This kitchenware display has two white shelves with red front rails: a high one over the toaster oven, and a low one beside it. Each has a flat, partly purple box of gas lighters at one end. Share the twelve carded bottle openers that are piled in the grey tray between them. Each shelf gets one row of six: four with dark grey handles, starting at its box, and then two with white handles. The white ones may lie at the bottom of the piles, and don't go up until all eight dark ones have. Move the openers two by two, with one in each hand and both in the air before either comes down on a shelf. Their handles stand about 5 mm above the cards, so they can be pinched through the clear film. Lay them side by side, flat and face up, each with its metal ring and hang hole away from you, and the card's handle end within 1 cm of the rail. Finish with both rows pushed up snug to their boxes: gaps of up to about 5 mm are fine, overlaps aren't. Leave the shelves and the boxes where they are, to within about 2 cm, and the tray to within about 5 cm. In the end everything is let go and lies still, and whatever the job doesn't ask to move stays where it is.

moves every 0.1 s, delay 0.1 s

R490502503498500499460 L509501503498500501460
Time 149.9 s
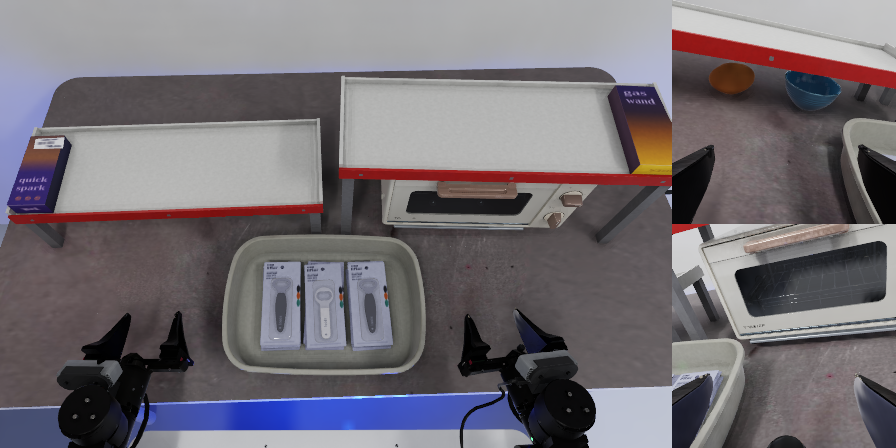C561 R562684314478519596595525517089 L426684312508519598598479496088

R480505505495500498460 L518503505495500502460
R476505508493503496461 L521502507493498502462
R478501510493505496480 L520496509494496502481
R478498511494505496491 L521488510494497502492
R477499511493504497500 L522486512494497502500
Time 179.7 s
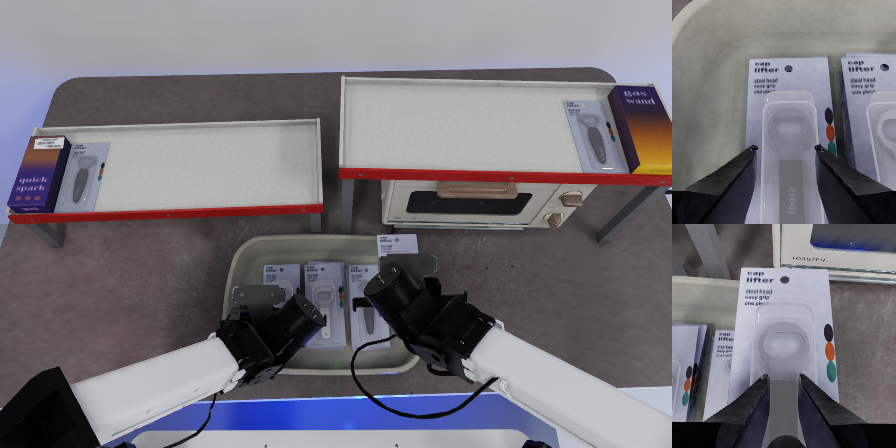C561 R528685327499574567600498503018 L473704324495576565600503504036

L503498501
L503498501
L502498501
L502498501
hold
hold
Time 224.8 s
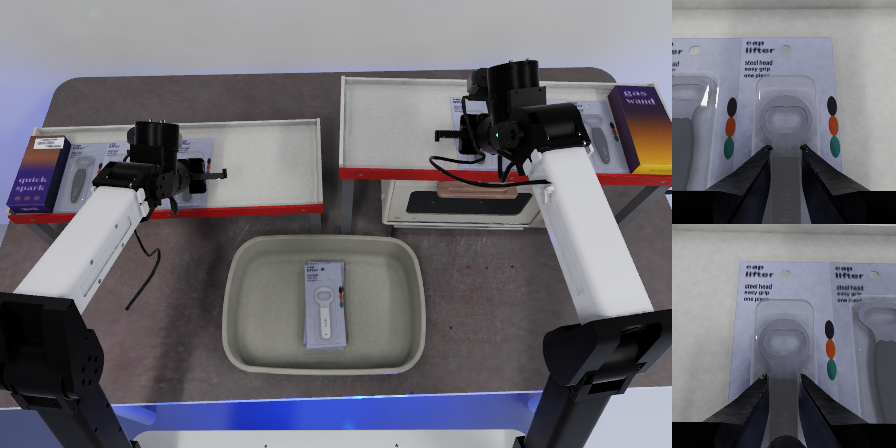C561 R559655381501579561600500499028 L430683379497579562600500504028

R501495498 L500495497
R500495498 L500497497
R500497499 L500498498
hold
hold
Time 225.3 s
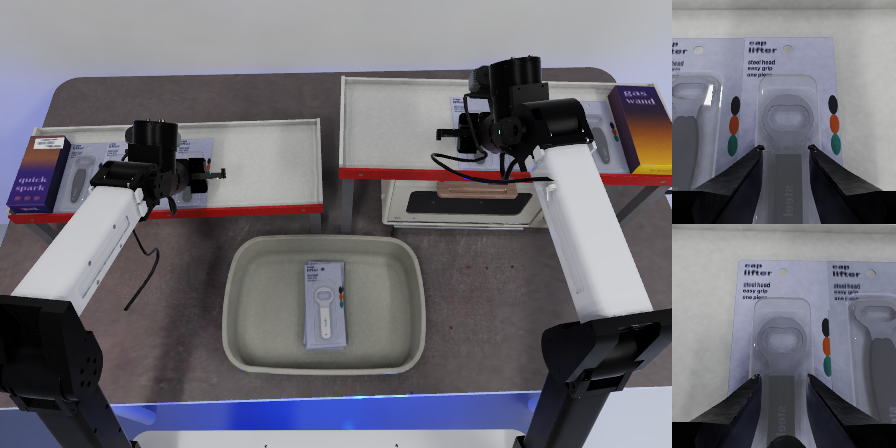C561 R559654380501580560600500499028 L430682379497579561600501504028

hold
hold
hold
hold
hold
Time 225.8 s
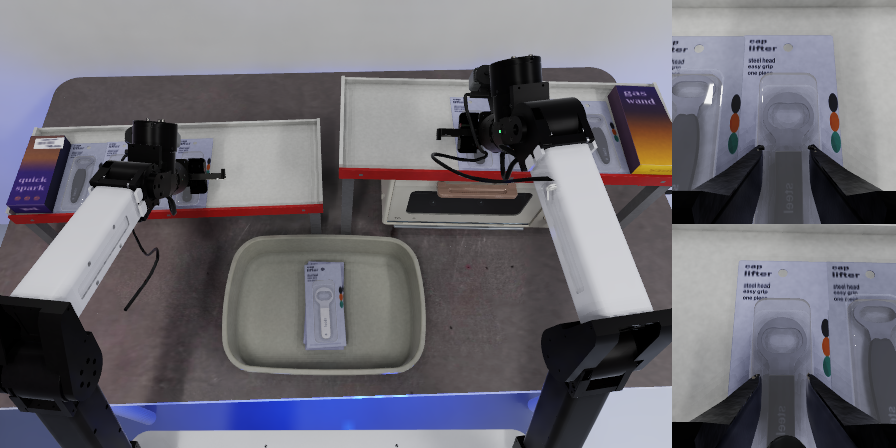C561 R559654380501580560600500499028 L430682379497579561600501504028

R500494499 L500494500
R500488499 L500488499
R500486492 L500485493
R500488484 L501486486
R492493477 L503492482
R485497475 L506500481
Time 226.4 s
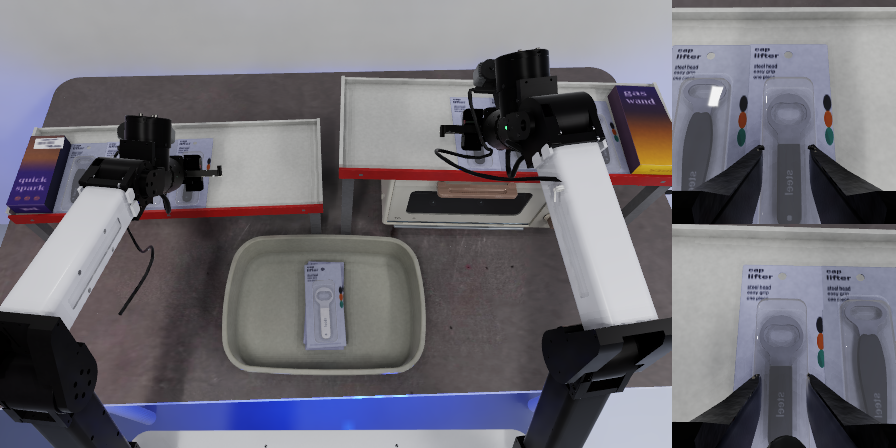C561 R558649376501580560600500499028 L430675375497578562600500504028

R480500475500501500508 L507503481499499500508
R481499476501502500508 L506502483500498500508
R480500475502502500505 L506500482501498500505
R479502473 L506500481
R477504472 L507500480
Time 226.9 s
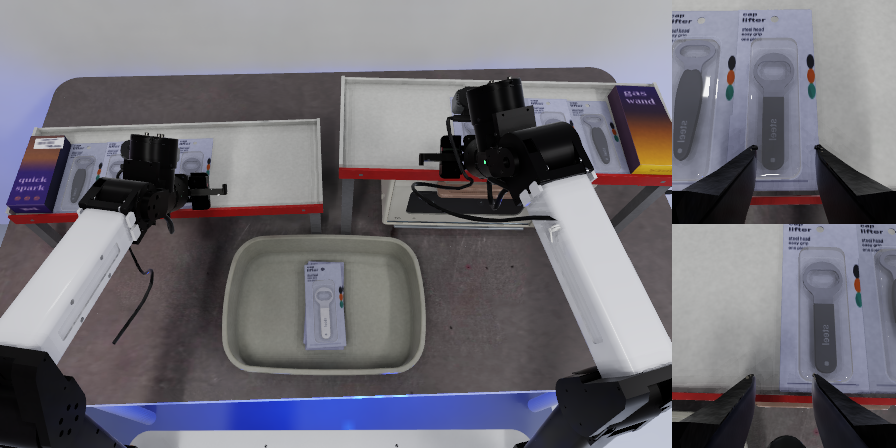C561 R547650361500580560600500500035 L435676364497579561600501504036

R484502481 L505500487
R484507484502501500500 L505500486
R481514483 L506501483
R475517479502500500500 L507501480502499500500
R483511486 L504501486
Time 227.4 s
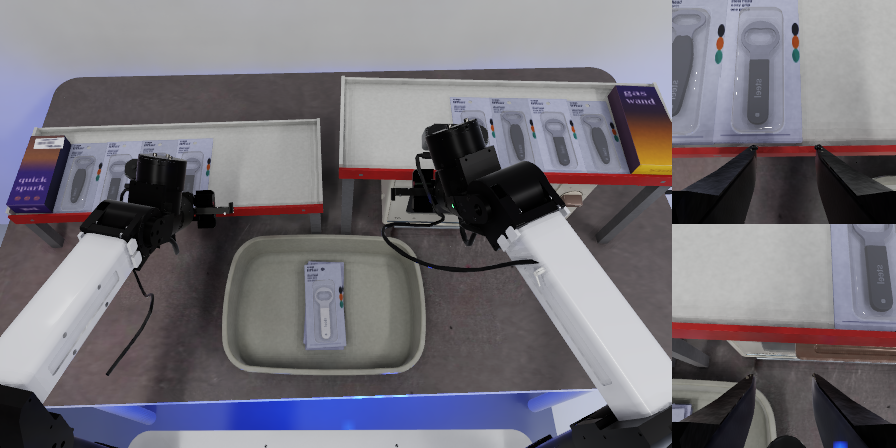C561 R538656351500580560600499502035 L438676357497579562600501503036

R485513489503501500500 L504503487
R482518489503501500500 L506504484
R477523486 L507505480
R484516491503501501500 L504503487
R485515492504502501500 L504504487502499500500
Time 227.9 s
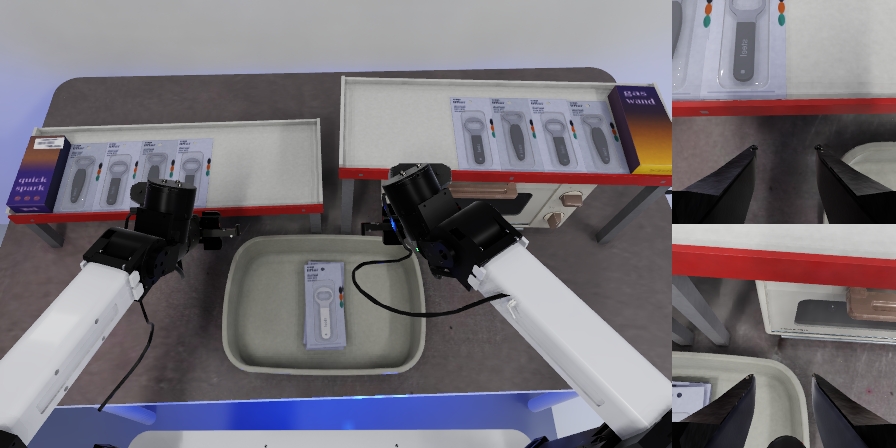C561 R528665345499579561600499503035 L441677349498578562600501503036

R482518490504501500500 L505507485
R477523487 L506508482
R484517491 L504505488
R484517491503502501500 L504507488502498500500
R482519490503501501500 L504510486503498501500
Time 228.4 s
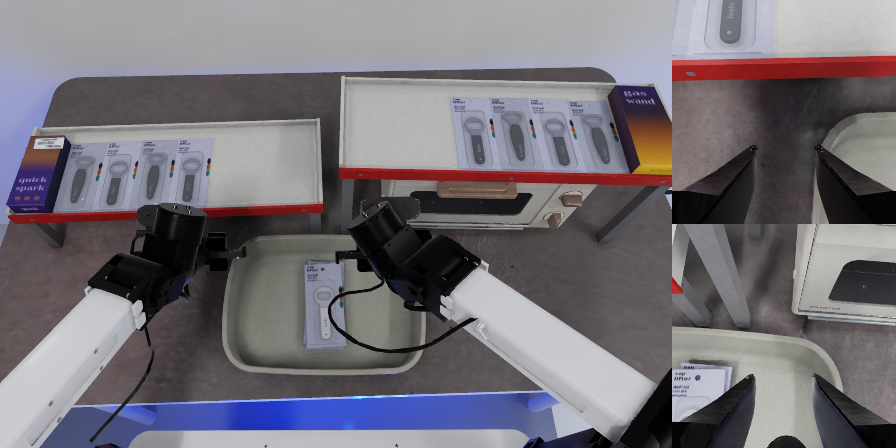C561 R518675339498577563600499504036 L444681341498577563600501503036

R477524487 L505512484
R484517491503501500500 L503507489
R485517491503501500500 L503508490
R482520490503502500500 L504510487
R478525486 L505513484
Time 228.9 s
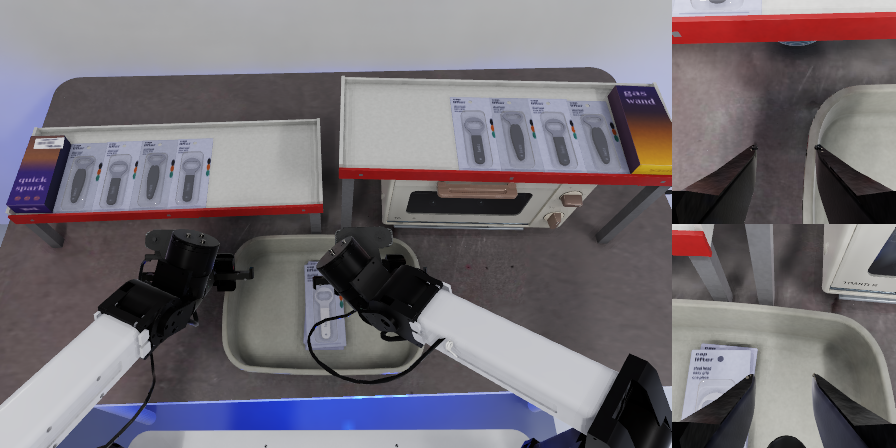C561 R510684333497577564600499506036 L446686334497577564600502503036

R485518490502501500500 L503509489502499499500
R486516491503501501500 L503509490
R485517492503502500500 L503509490
R483519490 L503509489
R487515492 L502507491
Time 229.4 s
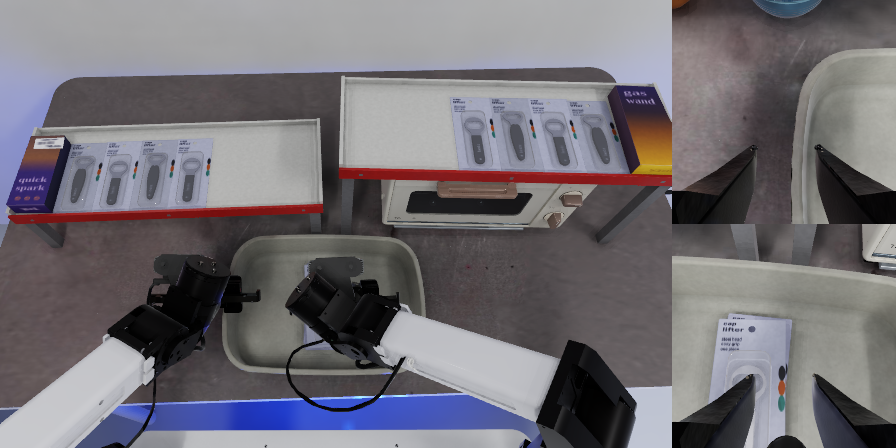C561 R501695327497576565600498507036 L449691328498576565600501502036

R491510495 L502506493
R492507496 L501505494
R494505497 L500504496
R495504498 L500503497
R496503499 L500502497
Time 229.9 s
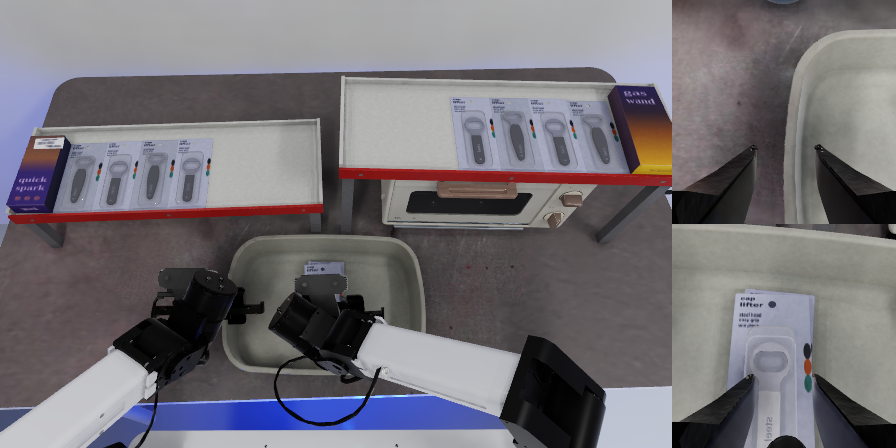C561 R497700324497576565600498506036 L450693325498576565600501502036

R497503499 L500502497
R497503499 L499502497
R496502499 L499503497
R498501500 L499502499
hold
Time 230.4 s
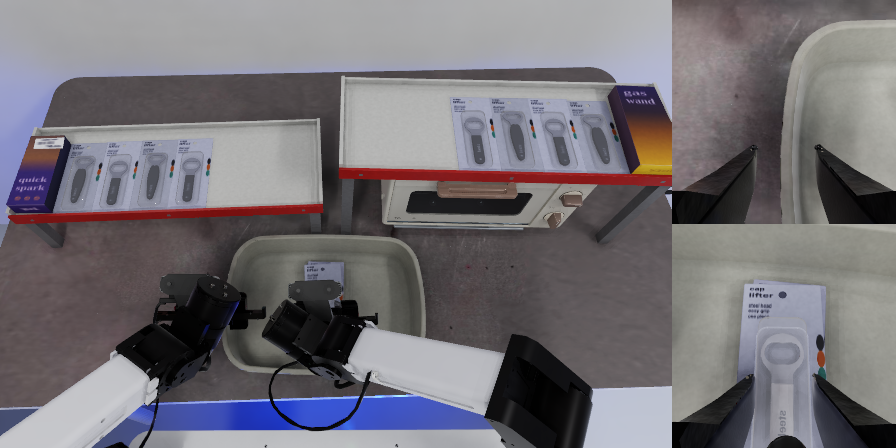C561 R494702323497576565600498506036 L450694324498576565600500502036

R502498502
R502498502
R502498502
R501499501
hold
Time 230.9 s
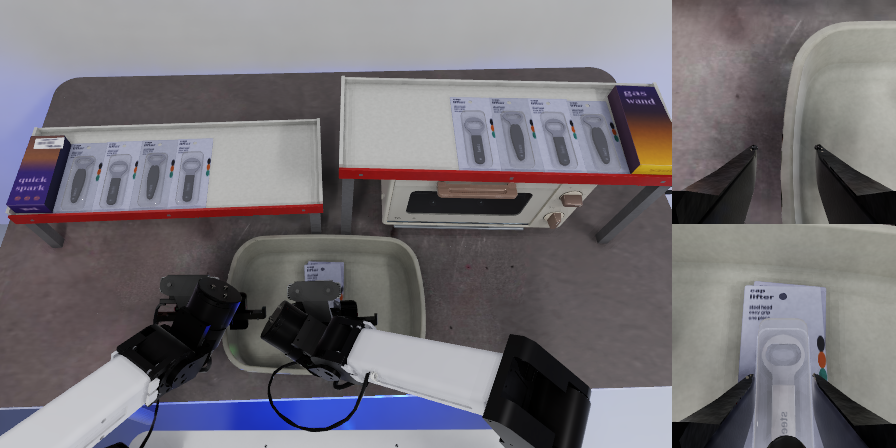C561 R495701323498575566600498505036 L450694324497575566600501503036

hold
hold
R500510499500498500500
R501520498
R501521498
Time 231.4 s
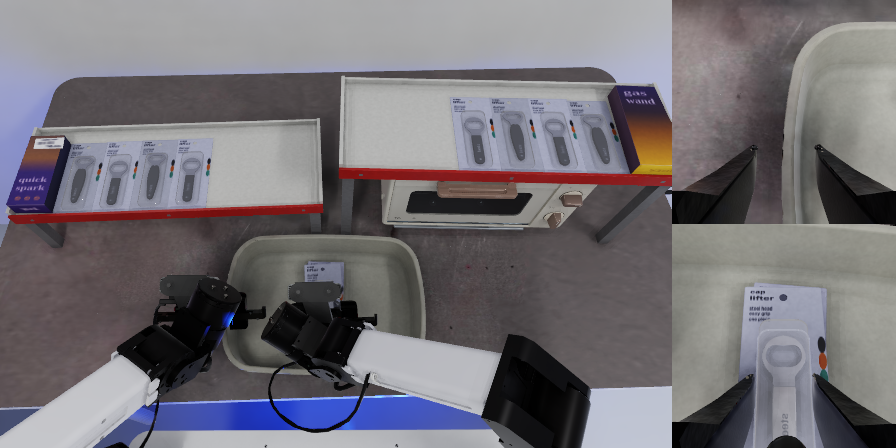C561 R495704323497575566600499506036 L450694324497575566600501504036

R500516499
R499509500
R500508500
R501505499499499500465
R501503499499499500465
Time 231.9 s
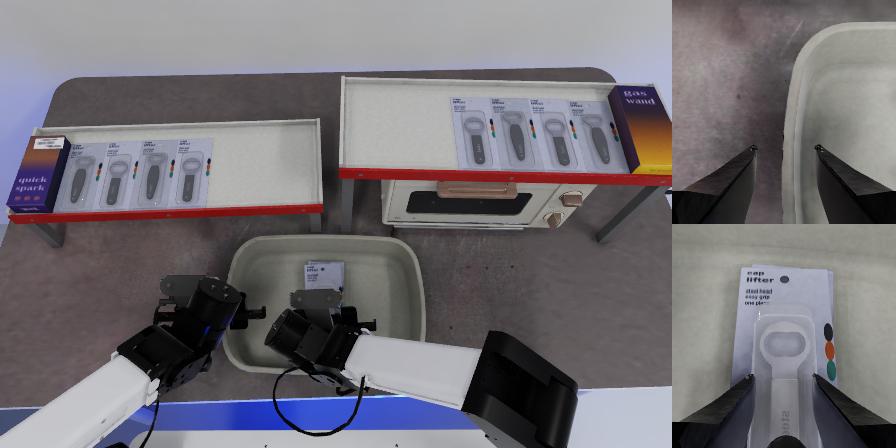C561 R495709323497574567600499506021 L450694324497575566600501504036

R501502499499499500478
R501501499499499500484
R504487500499499499484
R507472502499499499484
R509462504
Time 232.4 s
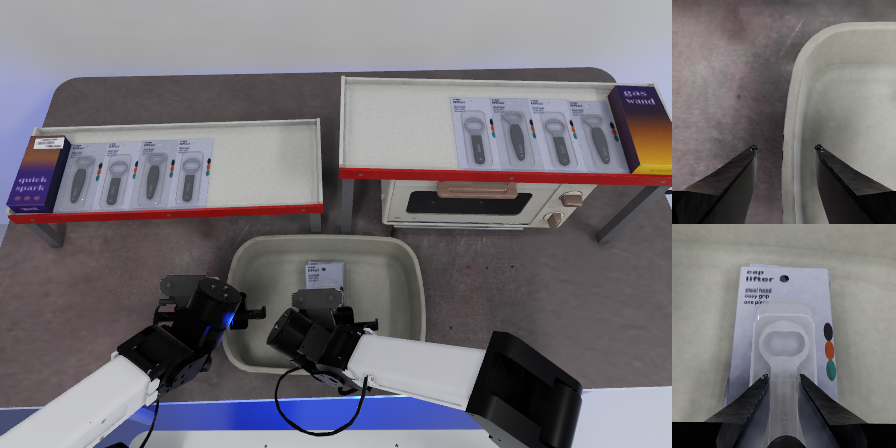C561 R496702324497575566600499507018 L450694324497575566600501504036

R505473503
R508476502
R511472503
R513462506
R509472504
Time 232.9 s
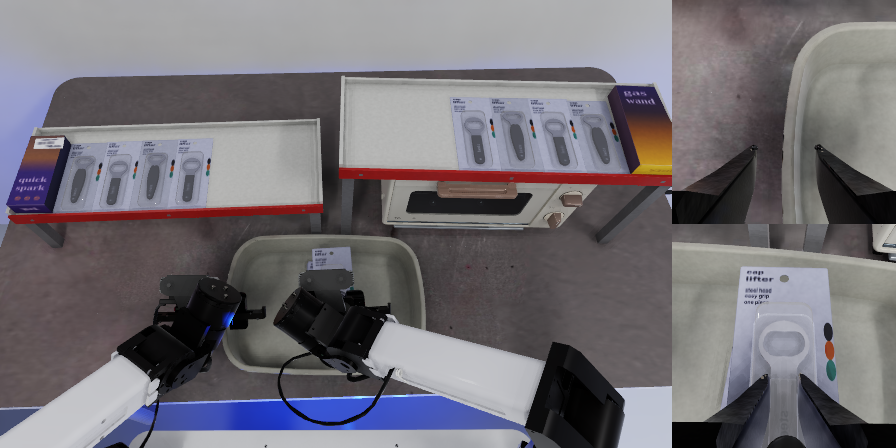C561 R500690326496574567600499507018 L450694324497575566600501504036

R510474503499500500490 L514501499
R512470503 L529502499
R514462506500501500490 L537502500
R509472504 L525500501
R510474503 L524501500
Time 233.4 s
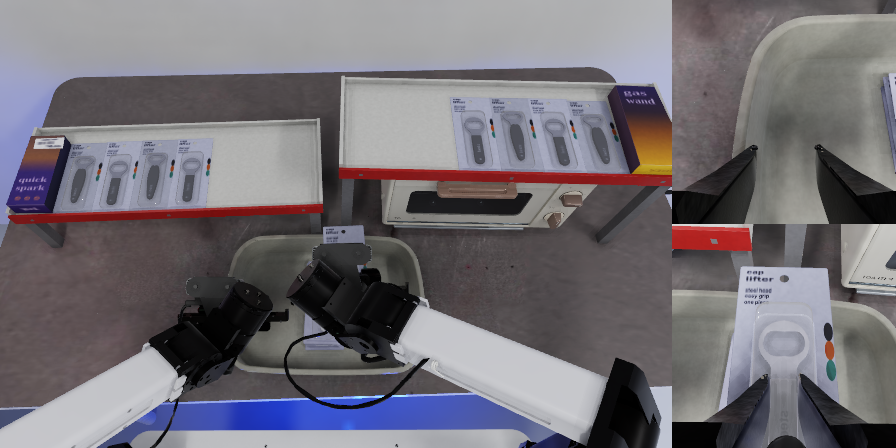C561 R505675328497575566600499505018 L462696324497575566600501503036

R512470504499501499490 L530501500
R514462505 L537502500
R511473503 L525501500
R511474503 L525501499
R512470504499501500490 L530502499
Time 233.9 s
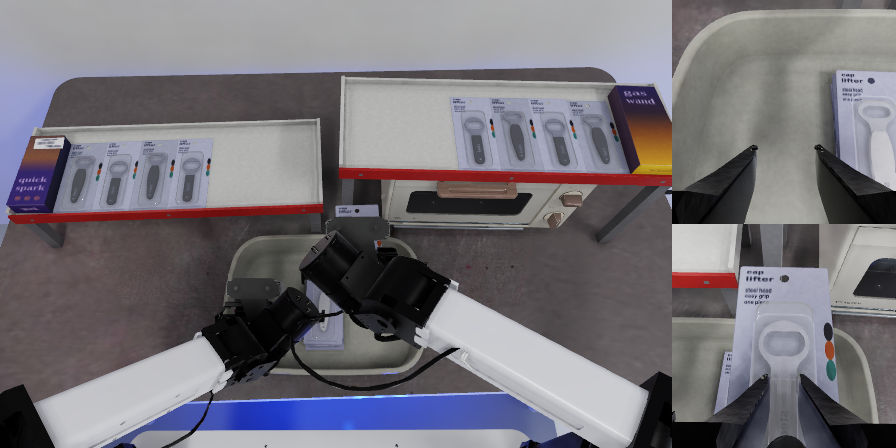C561 R510661331499575566600499504018 L477697324497575566600501503036

R513465506 L535503499
R511474503 L524503500
R510480505 L519503500
R510483507 L518504500
R509484508500500500490 L517505499
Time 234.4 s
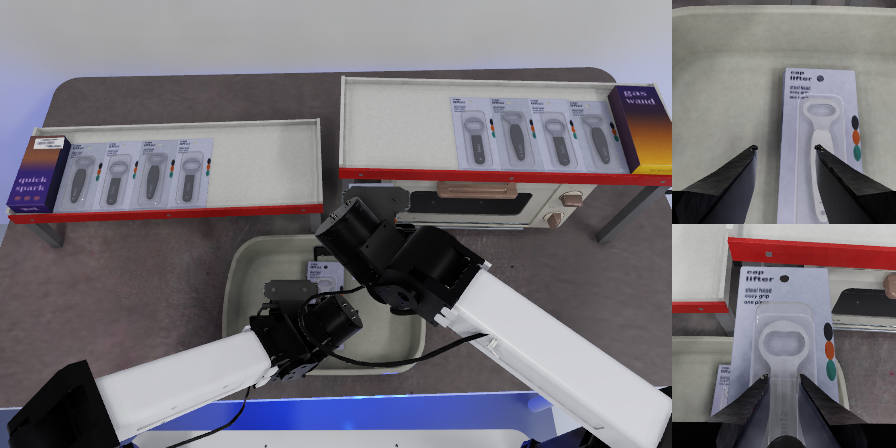C561 R515650334499575566600499502018 L489698324498575566600501503036

R505491504 L509503500
R503494504 L505505500
R504494506 L504507500
R504493507 L505507500
R503494506500500500490 L505505501
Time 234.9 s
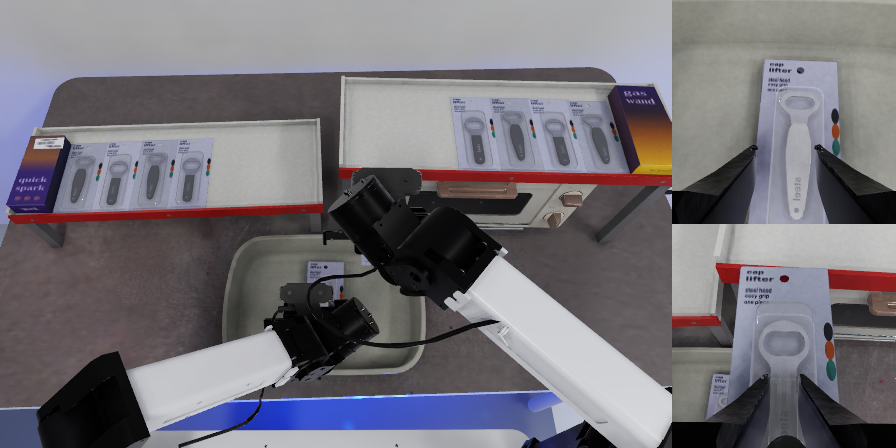C561 R518647337500575566600499502018 L493701323497576565600501503036

R503495505 L505504501
R503495505 L505505501
R503494505 L505505501
R502495503 L504504501
R501497501 L502502501
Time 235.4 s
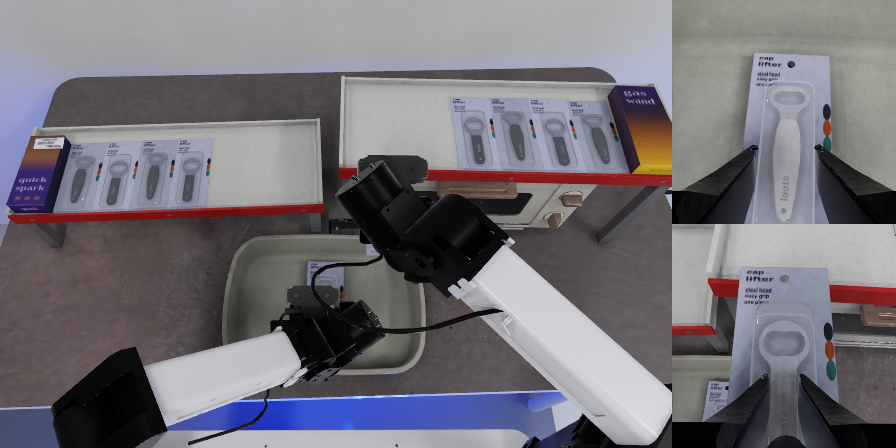C561 R519646339501575566600498501018 L494704324497575566600501503036

R499498500
R499498500
R499498500
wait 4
L498510504500503501500
L498520507500507501500
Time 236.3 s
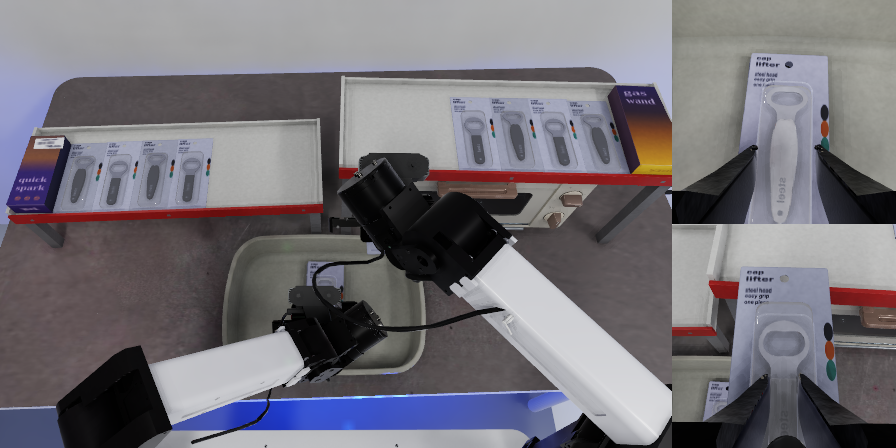C561 R519645339500575566600499502018 L494705325497575566600502502036

L498521506500506500500
L502516502500504499500
L504509500
L502507499
L501504499499501500464
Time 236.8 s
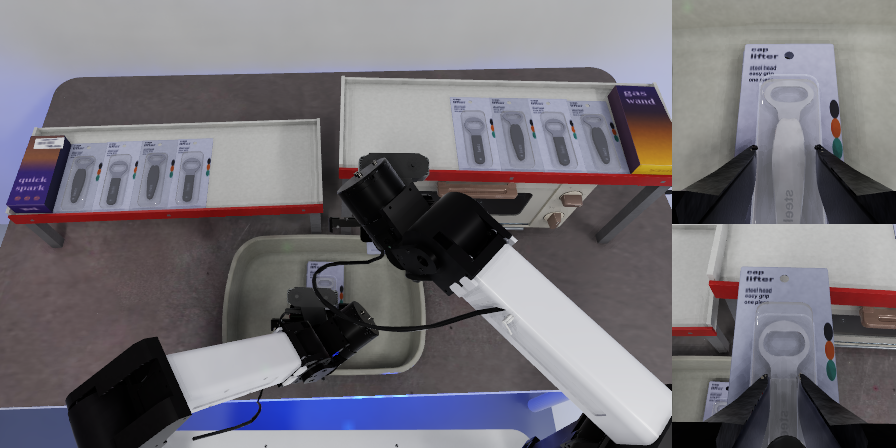C561 R519645339500575566600499502018 L494711326499574567600502499036

L501503499499501500464
L501502498499501500478
L501502498499501500484
L500487498499501500484
L499472499499501500484
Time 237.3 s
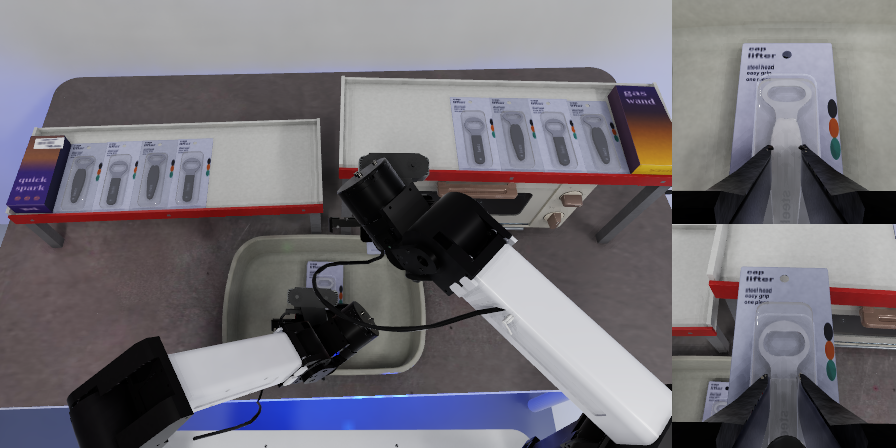C561 R519645339500575566600499502018 L494710326499575566600503499018

L498460500
L499471501
L494477501
L491476502
L487469506
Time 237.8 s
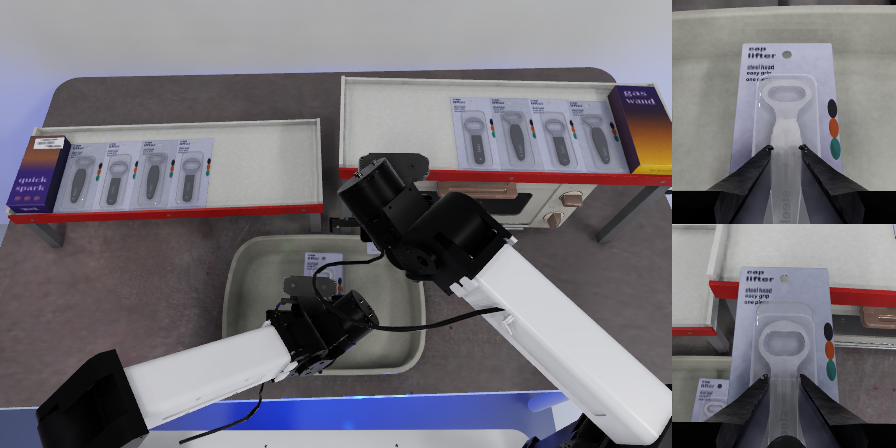C561 R519645339500575566600499502018 L492697326499575566600502498018

L486469507
L482473507500499500490
L480475507
R503501507 L478477509
R507501514 L478477510
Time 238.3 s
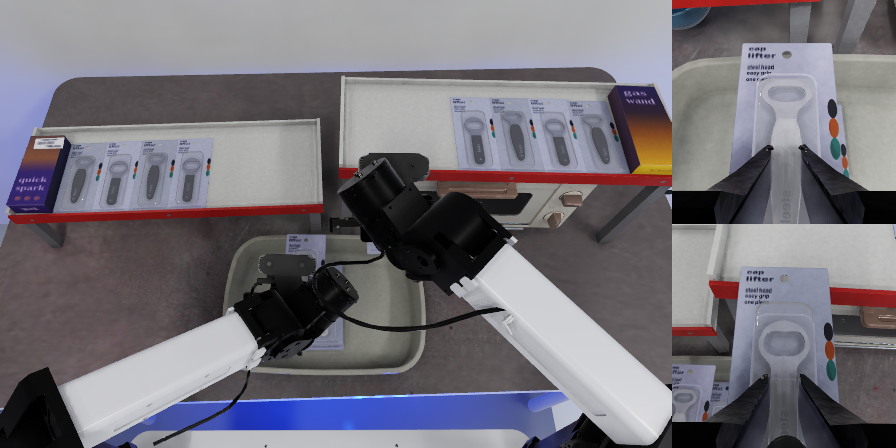C561 R520645340500575566600499502018 L482683330498575566600502500018

R509502520 L479479513500500500490
R508503521500500500490 L479480514
R508503521 L480484518500499500490
R508502522501500501490 L480485520
R509502524 L481489527
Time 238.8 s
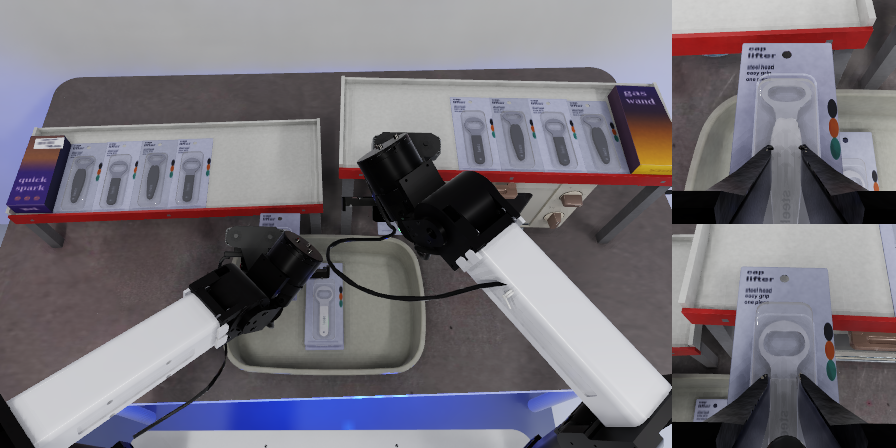C561 R525646350500575566600499500018 L472677338496576565600502503018

R510503526 L482492531500500499490
R511503526 L484493535
R507503519 L490494525
R506502519500500501490 L491495526
R508502522 L490495531502500499490
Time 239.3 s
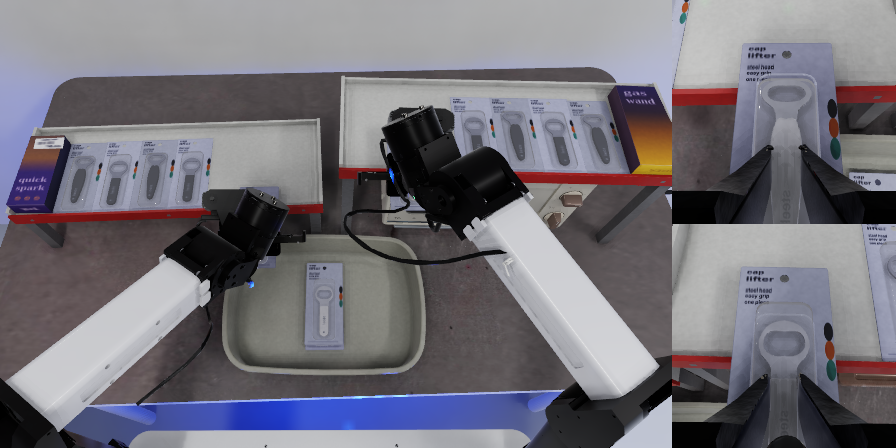C561 R529647359500575566600500500018 L465676349496577564600502503018

R511504526 L486495538
R507504519 L490495528
R506503519 L491495527
R508502522501500501490 L490495532
R511504525 L486496536
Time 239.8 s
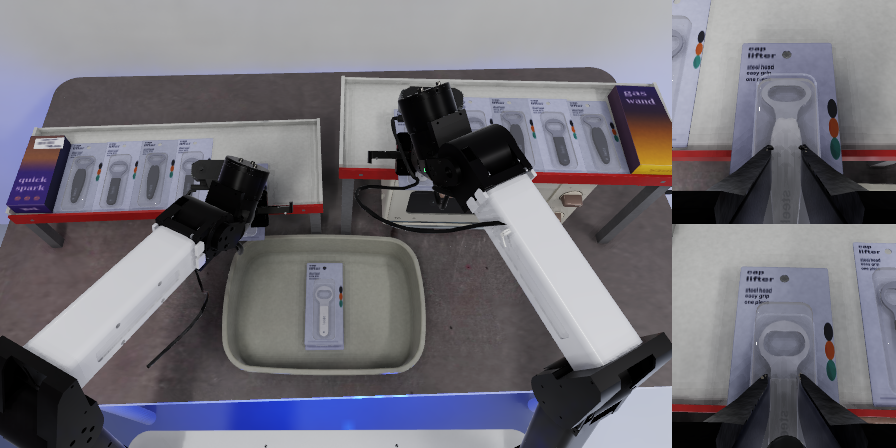C561 R534648370501575566600500499018 L457676365495576564600502505018

R507504520 L489496528
R505503517 L493497523
R505502515 L495498521
R506503514 L494499520
R504504511 L495499517
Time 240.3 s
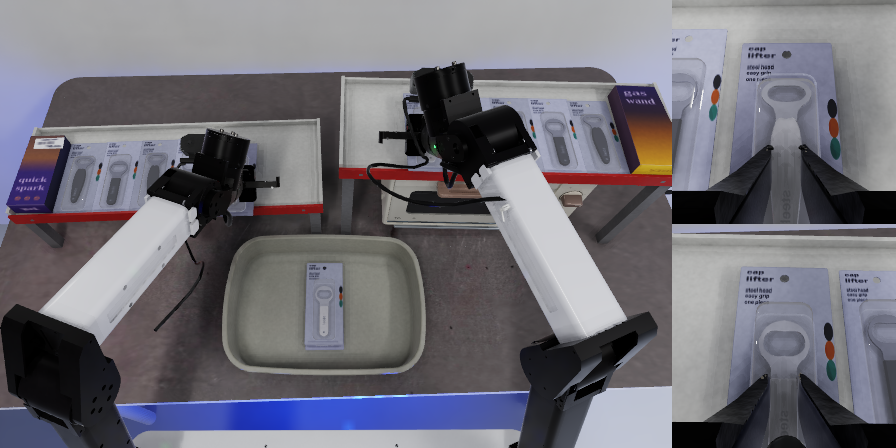C561 R537648378500574567600501499018 L453677374495577564600502505018

R502504509 L497497514
R502504507 L498497512
R502504506 L499497511
R502504506 L498497511
R502504506 L499497511
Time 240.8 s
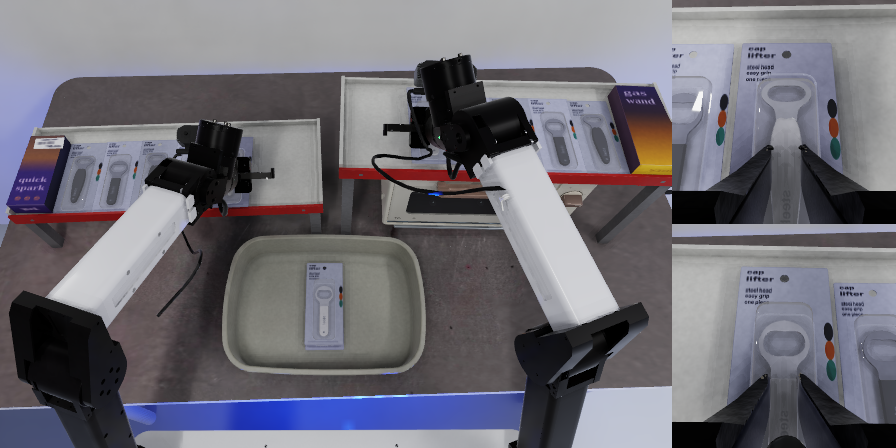C561 R539649381500574567600501499018 L451678378495577564600502505018

R502504506 L498496511
R501503504 L499496508
R500503503 L500496505
R499503501 L502496503
R499504501 L502496503
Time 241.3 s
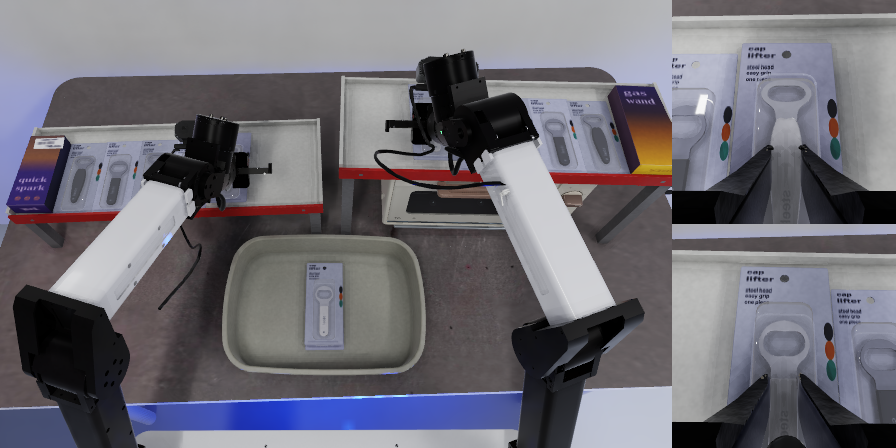C561 R539649382500574567600501499018 L450678380495576564600502505018

R499504501 L502496503
R499504501 L502497503
R499503501 L501497503
R500502501 L501498502
hold
hold
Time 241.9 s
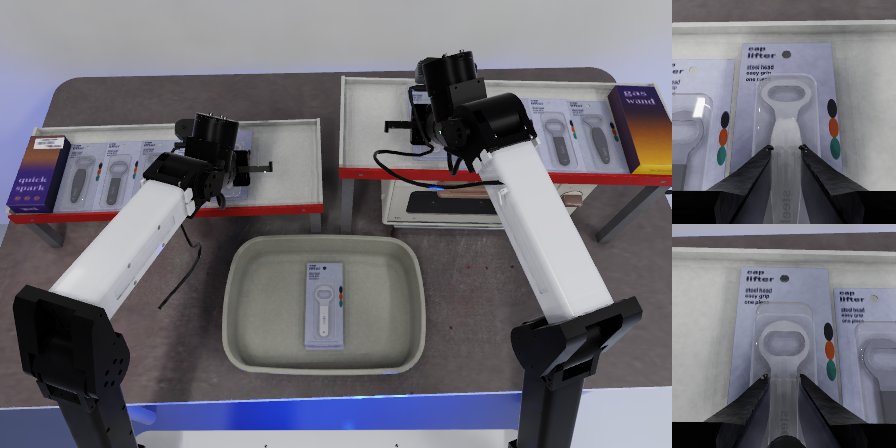C561 R539650382500575566600501499018 L450677381496576565600501504018

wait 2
R502508500 L497508501500499500490
R503515501501501499490 L496513502501498501490
R503512501 L496514501
R502506501 L497512499
R502504499 L497510498
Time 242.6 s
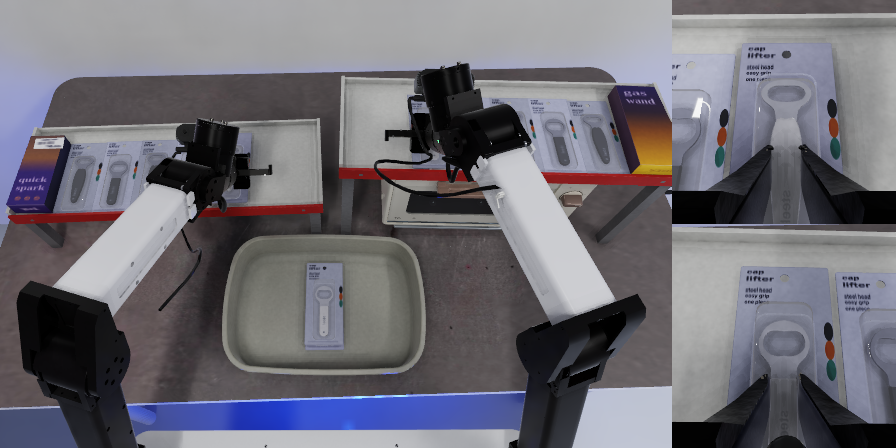C561 R540655382500574567600501499018 L450682382496575566600501505018

R503504499 L497508497
R503504498 L497505497
R504505497 L496503496
R506505496 L494503495
R507505495 L494504494
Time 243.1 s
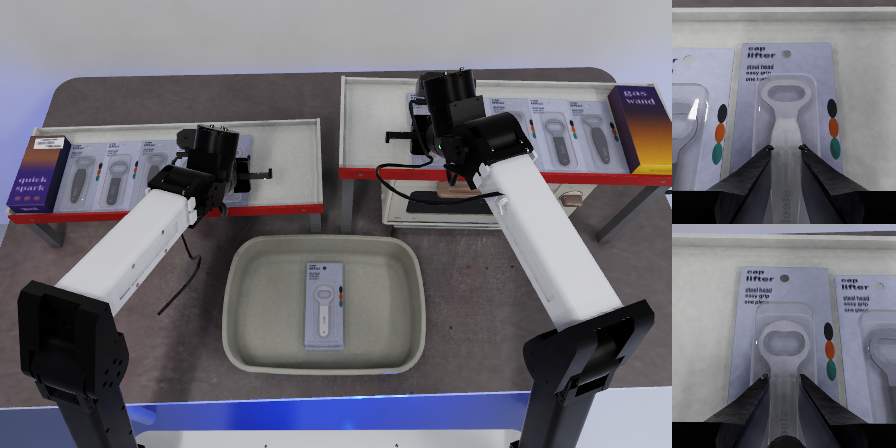C561 R540655382500573569600501499018 L449683381496574567600501505018

R507505495 L494503494
R505504496 L496503496
R503503497 L497503497
R502503498499500500514 L498503497499500501514
R502503498499500500512 L498502497499500501512
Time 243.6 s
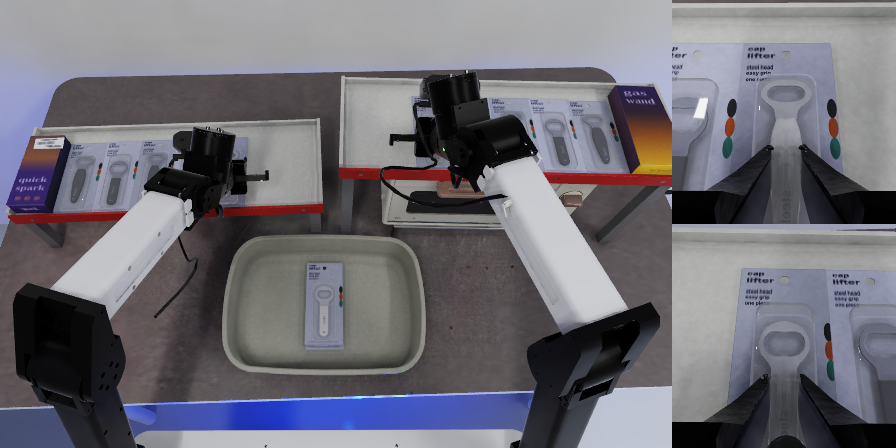C561 R542655381500573568600501499019 L448683381495574567600502505019

R502500498499500500510 L498499497499499501509
R502496498 L499496498
R501497498 L499496498
R500497500 L500497499
R499498500
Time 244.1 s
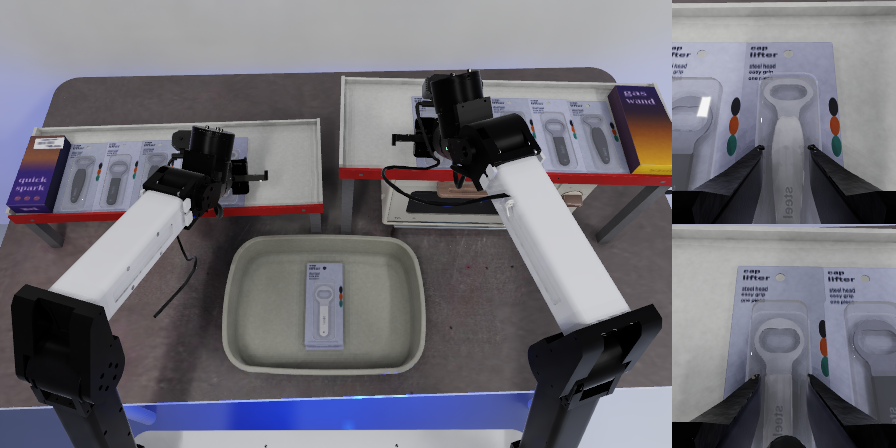C561 R542655381501574567600500498028 L447682380494575566600502506028

R499497501
R499497501
R499497501
hold
hold
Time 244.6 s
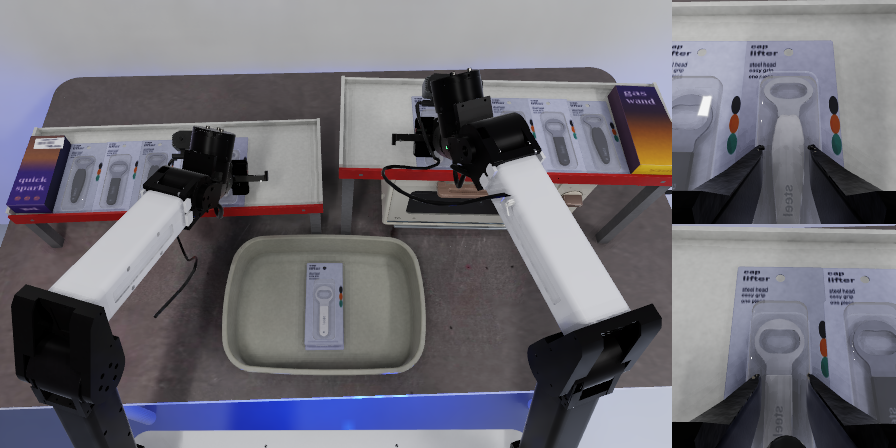C561 R542655381501574567600501498028 L447682380494575566600503506028

hold
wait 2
R499494499 L500494500
R500488499 L500488499
R500486491 L500485492
R500488484 L500487485
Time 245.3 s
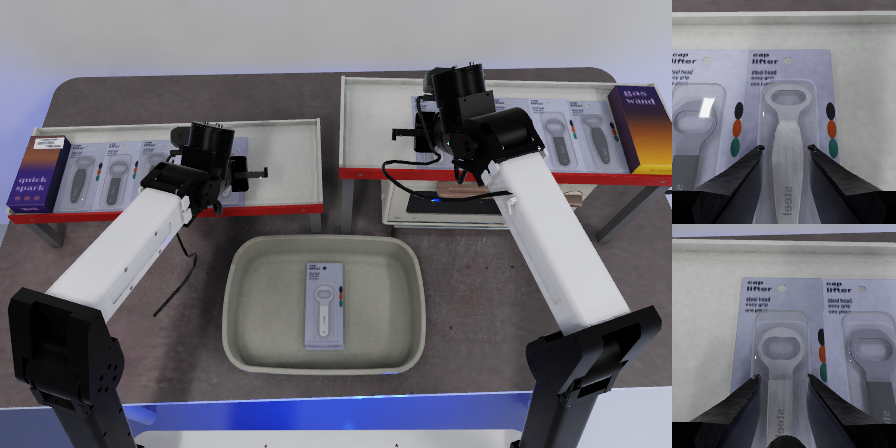C561 R542651380500573568600501499028 L448678379494574566600503506028

R494489478 L500493481
R490488476 L500501480
R487494474499501499508 L500505480499500500508
R488499472499502499508 L500504481499500500508
R487505472499502499505 L500501483500500500505
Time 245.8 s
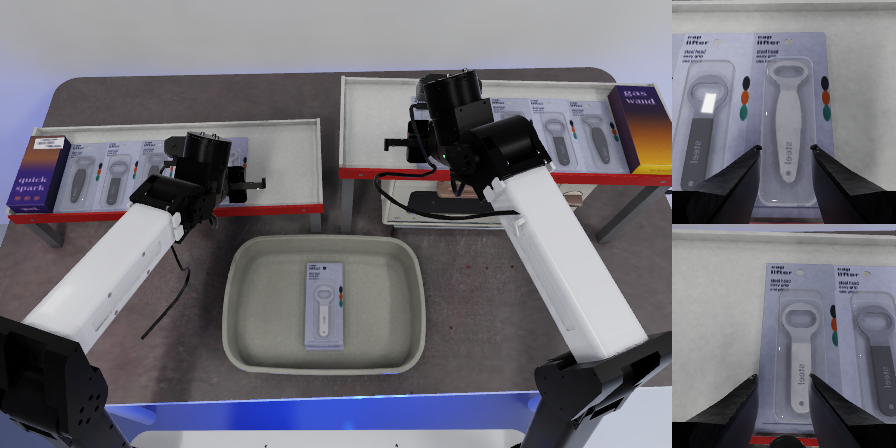C561 R537646369499574568600501501035 L448676370494575566600503506035

R486507474 L501501483
R486511477 L501502483
R486513480 L500501483
R485519481 L500502481500501499500
R483523482 L500503479
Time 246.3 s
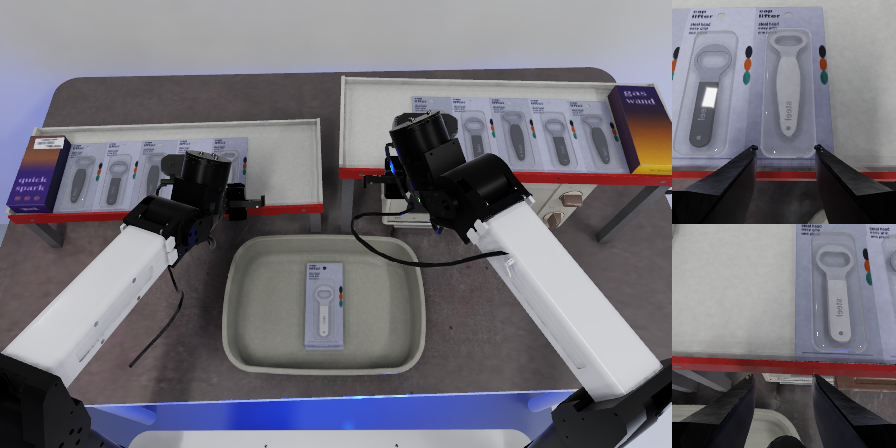C561 R528654356500575566600499501035 L448675360495575566600503505036

R482525483 L501503478
R489516489 L502503485
R489517490 L501504485500501500500
R488521488502502500500 L500507482
R483527484 L500507479500502500500
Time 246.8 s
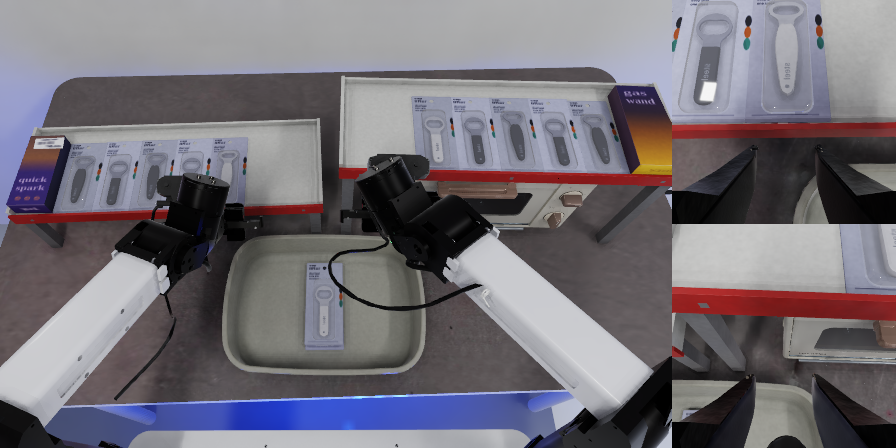C561 R520666349500575566600499501035 L449677351496575566600502503036

R489518489 L500505485
R489517490 L500506486
R487521488501502500500 L501510484
R483528484 L501512481499501500500
R489520489 L500508487
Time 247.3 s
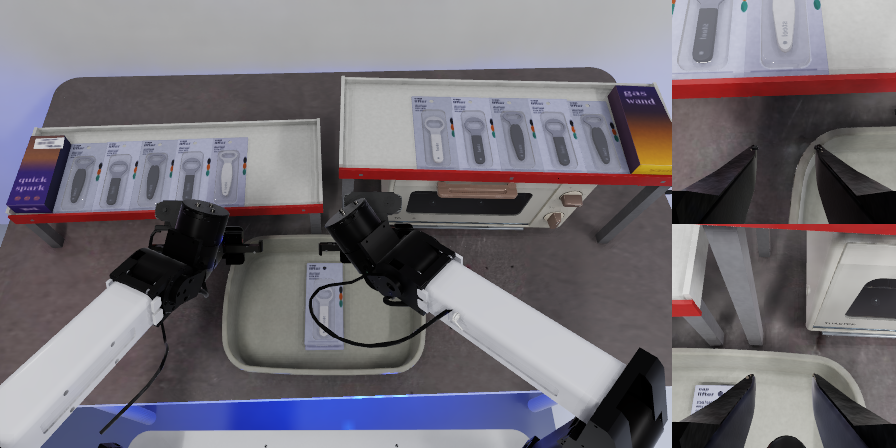C561 R512677342499576566600499502035 L449680343497575566600502502036

R489520490 L500509488
R487522488502503500500 L500512485500501499500
R484529484 L501515482
R490520489 L501511488
R490519490 L501511489
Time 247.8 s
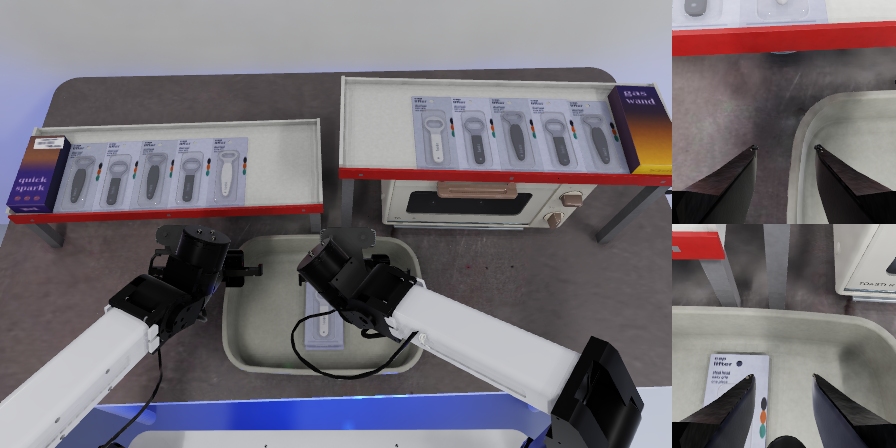C561 R506687335500576565600499502035 L450685337499576565600502500036

R487522489502502500500 L500513487501501500500
R484528485 L500515484
R490520489 L500511489
R492516492 L500509491
R494514493 L500508492
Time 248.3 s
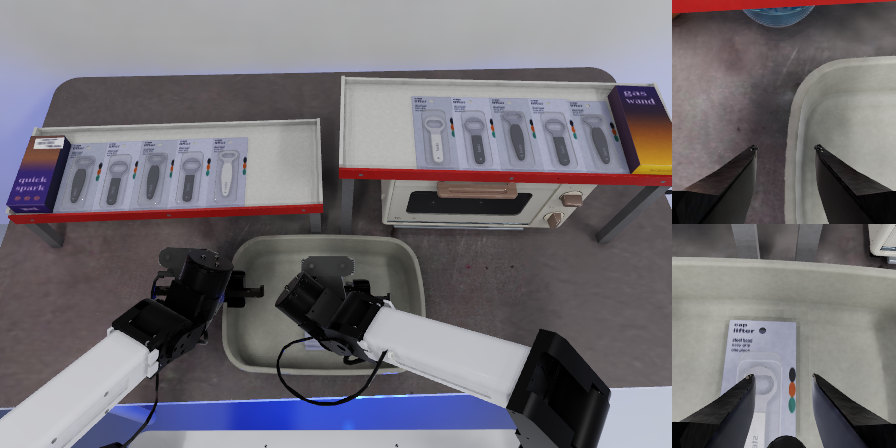C561 R498698329499575566600499502035 L450690331500575566600502499036

R494515492 L500508492
R496511494 L499507494
R498509496 L499506495
R499507497 L499505495
R500507497 L500504496
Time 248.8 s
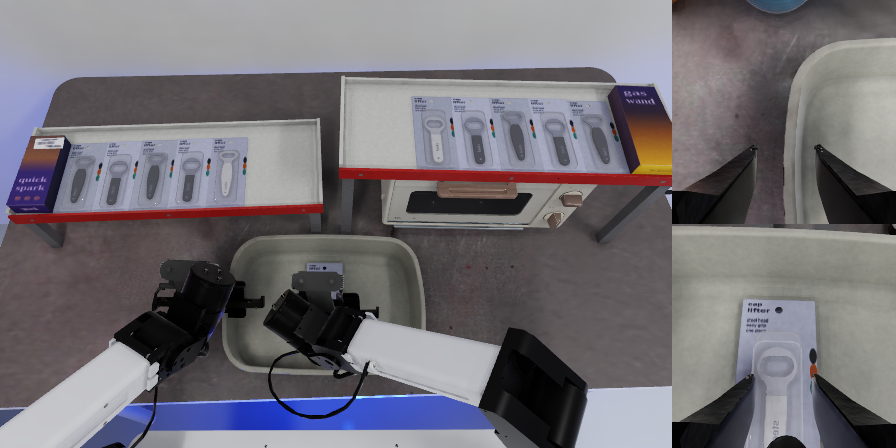C561 R495703326499575566600499502035 L450693328500575566600501499036

R500506497 L499504496
R500505498 L499505497
R501506498 L499505496
R502504499 L500503497
R503502500 L499502498
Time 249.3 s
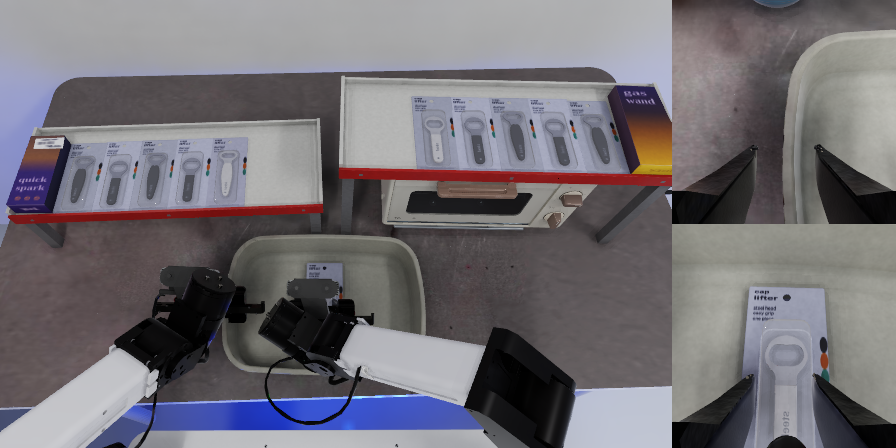C561 R493705325499575566600500502035 L450694327500575566600501499036

R504500500
R504500500
R504500500
R505500501
R504500501
R502500500
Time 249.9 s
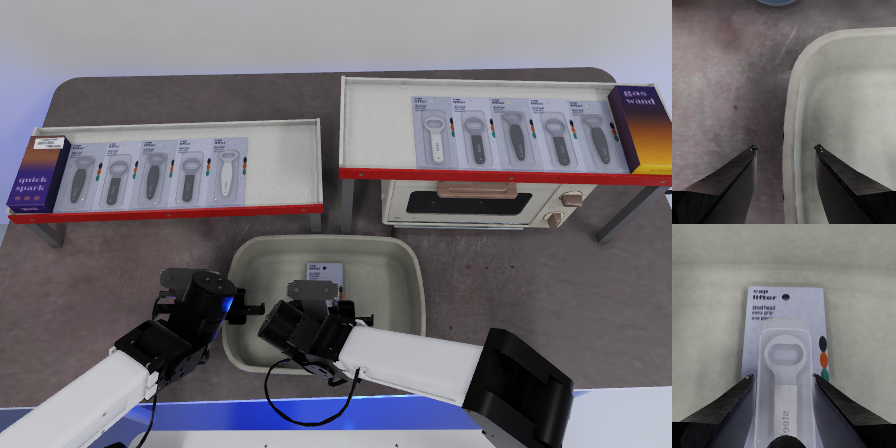C561 R494705325500575567600499501035 L450694326500575566600501499036

hold
hold
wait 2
R501511500
R501521500499499500500
R500521500
